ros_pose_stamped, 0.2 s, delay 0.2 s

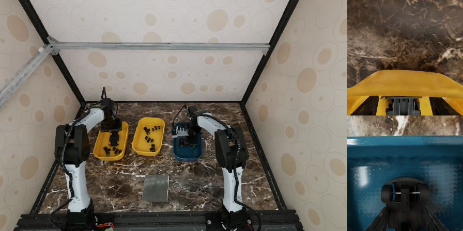R 394 -143 35, 2 24 -97, 100 -5 1, 49. L 484 291 33, 25 1 -97, 10 -100 1, 70. Camera -116 -44 866, 65 -2 -76, -2 -100 2
right_pose: {position: {x: 0.3939, y: -0.1432, z: 0.0347}, orientation: {x: -0.720, y: -0.683, z: -0.091, w: 0.081}}
right_gripper: {position: 0.0493}
left_pose: {position: {x: 0.4837, y: 0.2909, z: 0.0330}, orientation: {x: -0.991, y: -0.048, z: -0.128, w: 0.001}}
left_gripper: {position: 0.0696}

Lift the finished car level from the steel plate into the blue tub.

right_pose: {position: {x: 0.3934, y: -0.1424, z: 0.0174}, orientation: {x: -0.720, y: -0.683, z: -0.091, w: 0.083}}
right_gripper: {position: 0.0443}
left_pose: {position: {x: 0.4838, y: 0.2909, z: 0.0332}, orientation: {x: -0.991, y: -0.048, z: -0.129, w: 0.001}}
left_gripper: {position: 0.0692}
